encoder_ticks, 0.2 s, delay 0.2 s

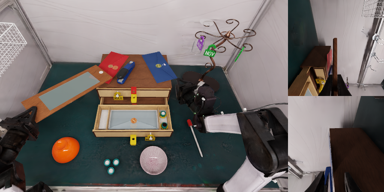R joints 11 103 41 55 -10 89, 471 -185 150, 93 34 -13, -13 -5 -99, 33. L joints 37 32 13 14 41 -84, 265 364 221, 99 -7 -7, 6 -5 100, 6. Camera -20 -4 688, 61 -3 -79, 0 -100 3
2175,3224,2514,2670,1936,3063,33,2471,2407,2201,2204,2519,1090,6

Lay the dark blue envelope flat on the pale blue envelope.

2177,3229,2522,2670,1936,3062,32,2471,2407,2201,2204,2519,1090,0
